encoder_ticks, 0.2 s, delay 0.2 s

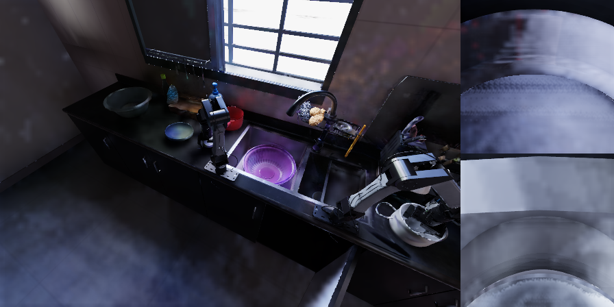R joints -74 101 63 -46 -11 -54, 117 -616 237, 21 -5 -98, -34 -94 -2, 86. L joints 51 86 43 -48 0 21, 135 478 214, -1 -1 -100, 50 -86 0, 83. Camera -573 -56 1068, 61 33 -73, 47 -88 -1
1200,3197,2770,1520,1927,1434,86,2633,3027,2532,1507,2046,2287,83

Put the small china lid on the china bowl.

1213,3159,2841,1429,1937,1439,84,2640,2941,2593,1387,2069,2295,76
